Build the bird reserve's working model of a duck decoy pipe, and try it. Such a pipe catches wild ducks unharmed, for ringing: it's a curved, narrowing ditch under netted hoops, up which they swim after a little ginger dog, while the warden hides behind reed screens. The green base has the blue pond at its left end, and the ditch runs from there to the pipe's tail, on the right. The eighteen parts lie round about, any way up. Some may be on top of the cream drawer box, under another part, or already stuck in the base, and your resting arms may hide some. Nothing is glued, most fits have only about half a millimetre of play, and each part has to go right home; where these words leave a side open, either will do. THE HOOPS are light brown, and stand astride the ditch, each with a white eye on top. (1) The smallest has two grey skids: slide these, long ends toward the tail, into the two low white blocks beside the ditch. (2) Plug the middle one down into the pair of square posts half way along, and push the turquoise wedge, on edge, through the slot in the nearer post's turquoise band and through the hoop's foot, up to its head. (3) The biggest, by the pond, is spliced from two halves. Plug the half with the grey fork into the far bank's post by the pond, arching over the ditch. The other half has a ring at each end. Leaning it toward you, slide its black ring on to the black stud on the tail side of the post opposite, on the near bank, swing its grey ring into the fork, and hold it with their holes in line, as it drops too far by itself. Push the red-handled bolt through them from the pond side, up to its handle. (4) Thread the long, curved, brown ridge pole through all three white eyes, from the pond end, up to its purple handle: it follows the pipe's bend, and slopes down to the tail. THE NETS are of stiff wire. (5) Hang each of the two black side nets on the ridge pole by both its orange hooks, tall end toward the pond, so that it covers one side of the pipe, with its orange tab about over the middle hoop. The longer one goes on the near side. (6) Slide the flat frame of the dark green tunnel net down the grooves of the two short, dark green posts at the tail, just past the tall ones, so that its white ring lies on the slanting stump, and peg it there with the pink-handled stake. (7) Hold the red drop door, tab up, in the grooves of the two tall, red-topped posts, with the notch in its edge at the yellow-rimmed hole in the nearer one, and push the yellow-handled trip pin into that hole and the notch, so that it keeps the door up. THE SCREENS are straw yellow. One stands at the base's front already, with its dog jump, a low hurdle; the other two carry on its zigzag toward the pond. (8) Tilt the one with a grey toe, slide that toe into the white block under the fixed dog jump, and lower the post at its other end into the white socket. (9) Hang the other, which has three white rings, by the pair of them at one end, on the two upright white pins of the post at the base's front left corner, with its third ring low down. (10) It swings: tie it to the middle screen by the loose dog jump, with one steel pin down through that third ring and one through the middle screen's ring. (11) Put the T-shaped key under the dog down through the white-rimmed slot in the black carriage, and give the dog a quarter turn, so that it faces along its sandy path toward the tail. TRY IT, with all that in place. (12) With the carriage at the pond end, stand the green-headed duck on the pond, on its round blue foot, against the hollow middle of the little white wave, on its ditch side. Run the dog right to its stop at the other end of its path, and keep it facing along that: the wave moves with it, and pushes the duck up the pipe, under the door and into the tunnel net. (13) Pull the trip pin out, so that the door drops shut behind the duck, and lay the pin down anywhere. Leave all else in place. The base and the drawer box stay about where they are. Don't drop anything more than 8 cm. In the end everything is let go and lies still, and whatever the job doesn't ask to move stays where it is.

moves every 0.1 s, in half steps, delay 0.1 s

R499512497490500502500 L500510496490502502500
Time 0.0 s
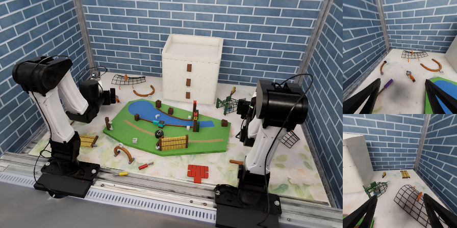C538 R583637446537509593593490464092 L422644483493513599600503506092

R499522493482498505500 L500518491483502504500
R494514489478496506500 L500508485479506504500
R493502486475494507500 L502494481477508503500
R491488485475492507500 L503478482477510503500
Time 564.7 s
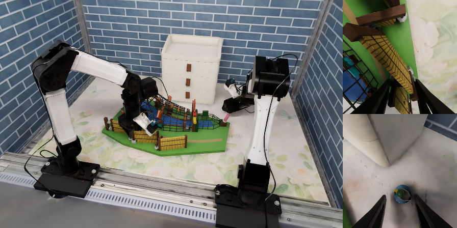C538 R566670482469572562587495549056 L462666426504600498441501419052

R504520517 L491510496
R504520517 L491510496
R503520512 L493510495
R501512507 L493510495
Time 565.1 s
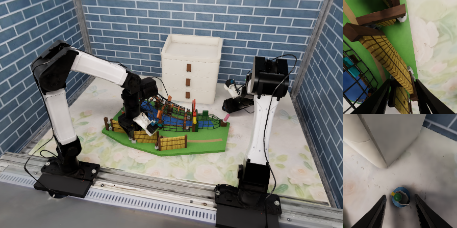C538 R566672484470572562587495548056 L462666426504600498441501419052

R500504504 L493510495
L493510495
L493510495
R500500500500500500460 L491510496
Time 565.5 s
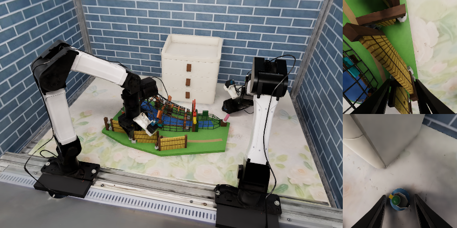C538 R567673484470572563588495548056 L462666426504600498441501419052

R499502497499500502460 L491510496
R499502497499500502462 L491510496
R499502497499500502463 L493510495
R499502497500500500463 L493510495
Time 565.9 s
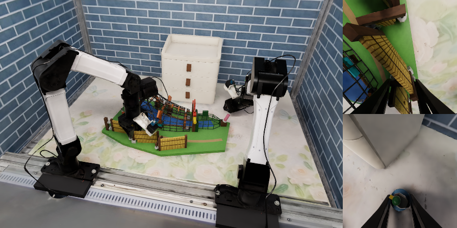C538 R567673484470572563588495548038 L462666426504600498441501419052

R499502497500500500463 L493510495
L493510495
L493510495
R499502497 L493510497
R500502496 L491510496
R500502496 L491510496
R500502496 L493510495
R500502496 L493510495
R499502497 L493510495
L493510495
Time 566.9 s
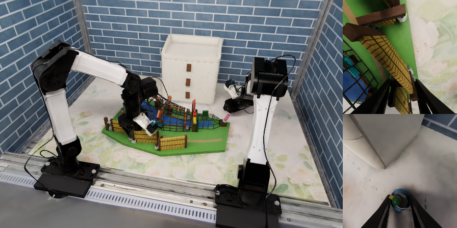C538 R567673485471572563588494547038 L462666426504600498441501419052

L493510497
L493510497
L493510495
L493510495
L493510495
L491510496
L491510496
L493510495
L493510495
L493510495
R498490490495498502490 L491510496497500503514
R496480485490498502490 L493510497497500503507
R494448478488498503490 L492492492497500503506
R493416475486496503490 L498468495
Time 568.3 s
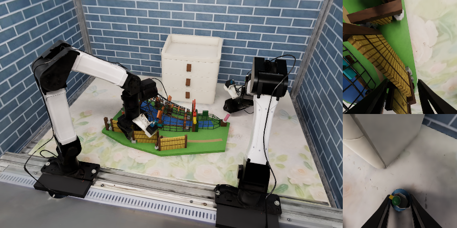C538 R566673483470574560588497548038 L461668426503600497441499419059

R490374474494486498490 L497446492499502502500
R490334478506476492490 L494430493
R472340455512460488490 L493414495499504502500
R450368428512448488490 L493402497502506501500
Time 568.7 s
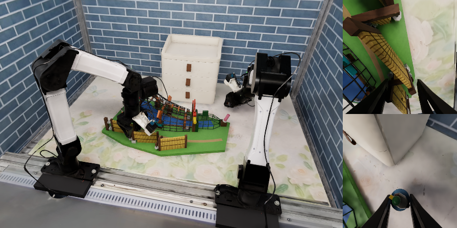C538 R565656478468577555584497554038 L460662425500600496441497419059

R432420394507442490490 L518410488512530498500
R419460375501438492490 L540422478519552497500
R412488366498438495490 L550448454520574500500
R413492373499438497490 L550466445522582501500
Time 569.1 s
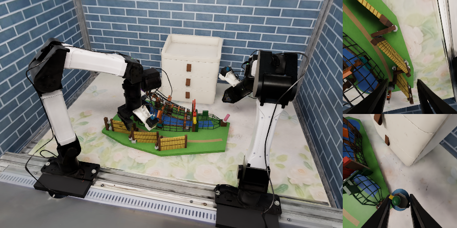C538 R556649461458579545568493573038 L465653421500600501426500433059

R420488387504442500490 L543478440523586503477
R425486398506446502490 L542480438523588501477
R429488402507448503490 L540484437524588500488
R430490404507450505490 L539486436524586500500
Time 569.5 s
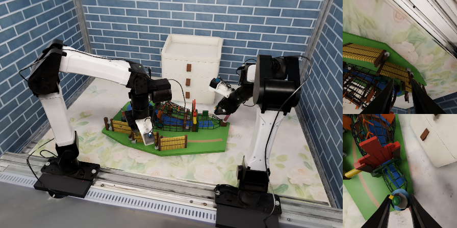C538 R545650444449580532547495588038 L471653409498600510404501473037

R428494399506448507490 L540490437524580495500
R424494393505446509490 L546494439522574490500
R425496387506444511490 L529506464514550493500
R428496384505442513490 L513514486509530495500
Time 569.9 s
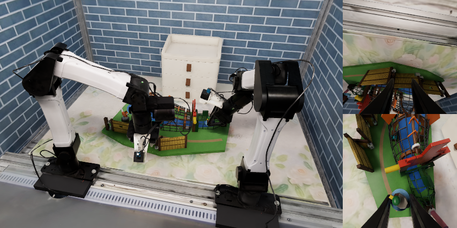C538 R535653429443580518523495597038 L476656398502598517401500513037

R431498378504440515490 L506506502506514496500
R430500374504438517490 L506498507504508495500
R433504368503438519490 L513488506503504493500
R437508368504438521490 L511486505503504493500
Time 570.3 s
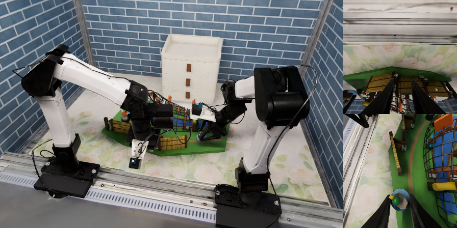C538 R526657410437578499494496600038 L475658398502598519402499518037

R447528392506446520490 L509486504502504494500
R452548414506454520490 L507486503502502494500
R468554449504470515490 L506488502
R481552474501484513490 L506488502
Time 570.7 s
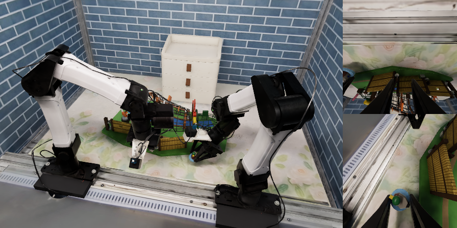C538 R520666393436574482469497595038 L475658398503598519402499519037

R488536497503492512490 L506488502
R487524505506496511490 L504492500
R489514504504496511490 L504496500
R489512500500498509490 L504498500
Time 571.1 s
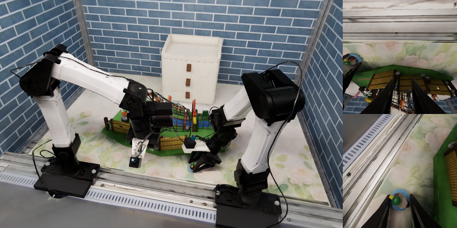C538 R520673392435574481467496594038 L476657398505598520402501519037

R493506497497498507490 L504498500
R498506495 L503498499
R501506494 L503498499
R503506493 L503498499
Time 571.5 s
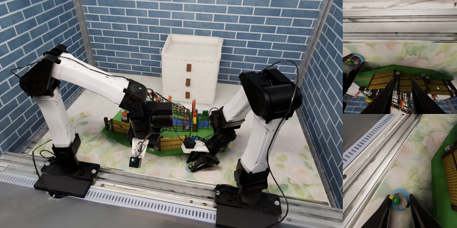C538 R518673392432571481468495594038 L476657398505598520402501519037

R505506493 L503498499
R505506493 L502498501
R505506493
R505506493
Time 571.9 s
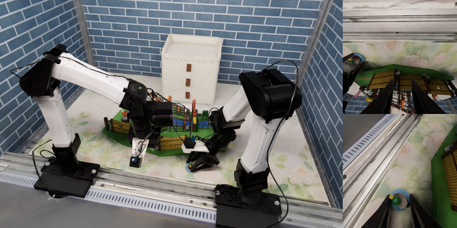C538 R518673392432571481468495594038 L476657398505598520402501519037

R505506493
R505506493499498497514
R505506493497498497512
R505506493499498497511
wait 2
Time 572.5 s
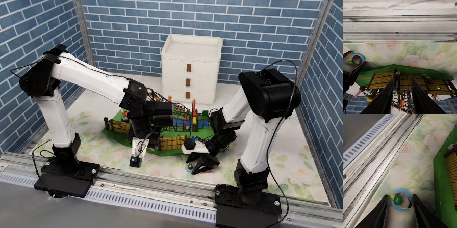C538 R518673392432571480467496594049 L476657398505598520402501519037

hold
R507492499
R512484498497500501500
R520476498
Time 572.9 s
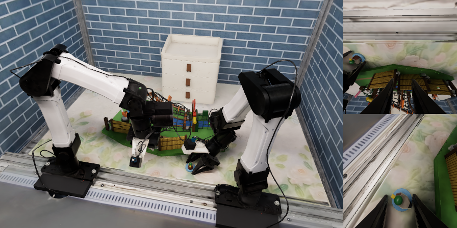C538 R519673391433571479466496594049 L476657398505598520402501519037

R523466501497500501500
R530454506496500500500
R534446506494500498500
R548436536490524487500 L517498496
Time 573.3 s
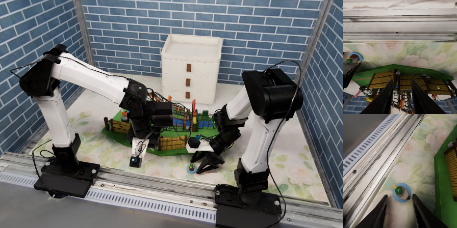C538 R524670392434571478467498594049 L476657398505598520402501519037

R558428562488546477500 L535496495499498502500
R563416582489566471500 L575496489
R564412584488578468500 L599506482499498506500
R566408570484586471480 L619522473500498509500
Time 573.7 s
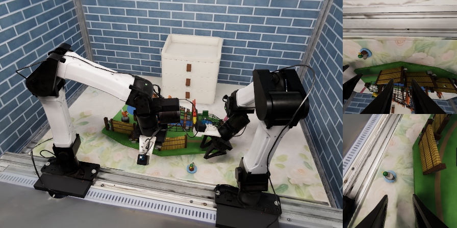C538 R532659404439579494491500600049 L488654398508598520402504519037

R566406564484592476480 L624530466500498509500
R570402554487596479488 L622546466500498504500
R570396550492598483500 L616560468501498503500
R566398548502592490500 L566568483499498506500
